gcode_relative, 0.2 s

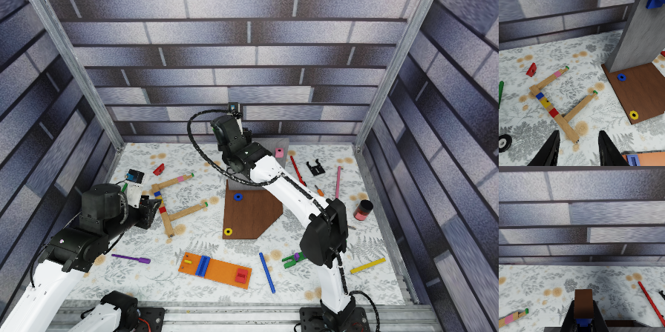R 488 -9 322, 93 1 -37, 1 -100 0, 14. L 260 226 261, 79 -25 -57, -30 -95 -1, 38. Camera -122 -53 875, 64 0 -77, 0 -100 0

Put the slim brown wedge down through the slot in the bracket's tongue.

T1 G91 G1 X-0.5 Y0.2 Z-6.5 A-0.7 B0.7 C0.1 S0.0
T2 G91 G1 X0.0 Y0.0 Z0.0 A0.0 B0.0 C0.0 S39.6
